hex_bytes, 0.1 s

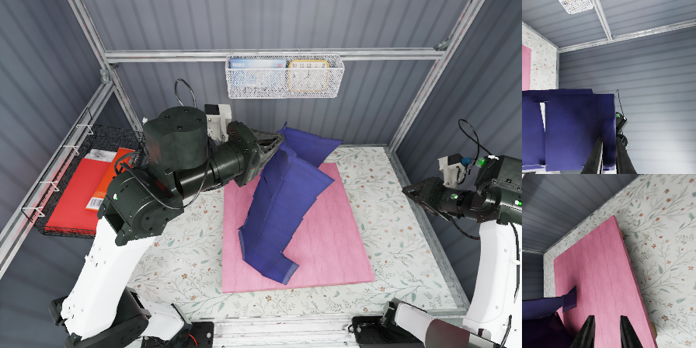R 386 546 381, -34 66 67, 80 57 -16, 23. L 26 323 339, 78 16 61, 24 -97 -5, 11. Camera 882, 0 78 63, 100 0 0

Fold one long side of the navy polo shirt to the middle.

800800800800800800C0C7FB7FD800800800800FFF
